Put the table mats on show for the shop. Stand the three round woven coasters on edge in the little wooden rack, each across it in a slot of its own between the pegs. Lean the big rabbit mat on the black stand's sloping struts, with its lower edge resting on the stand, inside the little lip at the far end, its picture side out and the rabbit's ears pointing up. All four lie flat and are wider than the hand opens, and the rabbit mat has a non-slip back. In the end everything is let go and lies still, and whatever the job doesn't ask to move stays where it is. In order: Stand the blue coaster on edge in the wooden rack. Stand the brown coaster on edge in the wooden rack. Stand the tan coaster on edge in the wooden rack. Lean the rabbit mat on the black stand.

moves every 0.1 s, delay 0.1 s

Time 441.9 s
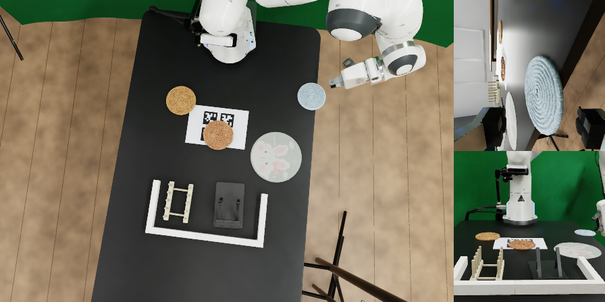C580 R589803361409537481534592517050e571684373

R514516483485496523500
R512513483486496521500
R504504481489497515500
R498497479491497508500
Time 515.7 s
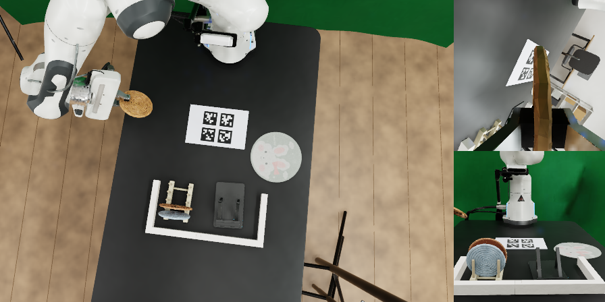C580 R420776337588548496545420540009e450662363

R521485480492490513492
R524485476492489515492
R525487472491487516492
R522490480493489513492
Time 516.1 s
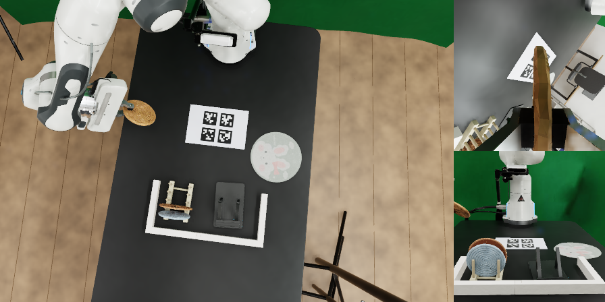C580 R424772328581559503549430551009e457656362

R524492475492488514492
R525494471491487516492
R521496479492489513492
R524496475492488514492
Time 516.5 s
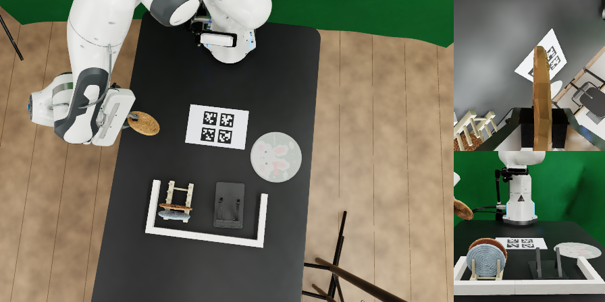C580 R428771319571570508551440562009e464652362

R524496472491486515492
R520497479493489513492
R522496475492488514492
R523496472491487515492
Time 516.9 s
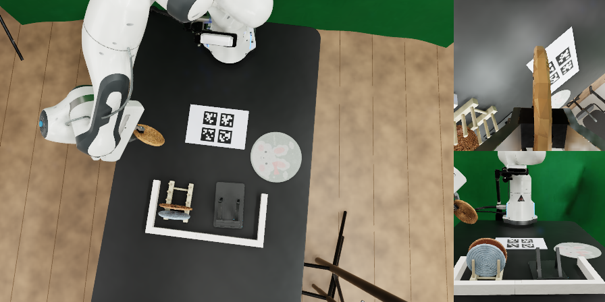C580 R432771310562578511550450571009e469649362

R519496480493489512492
R522496476492488514492
R523496473491486515492
R519496480493489513492
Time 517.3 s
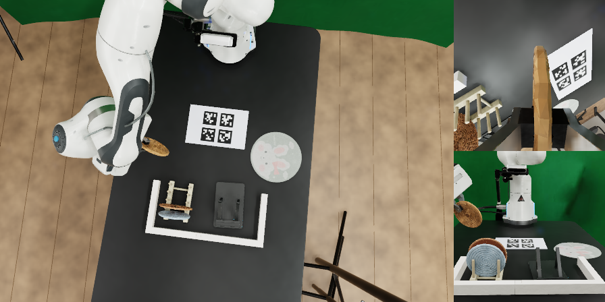C580 R437771300548587512546463580009e474648361

R522495476492488513492
R522495473492487515492
R518496480493490512492
R521496477493489513492
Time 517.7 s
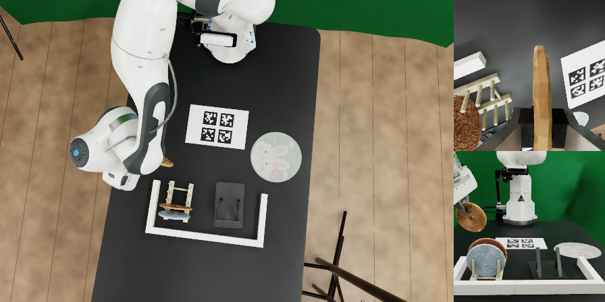C580 R440771291536593512540473588009e478647360

R522496473492488515492
R517496480494491512492
R521495476493490513492
R521495473492488515492
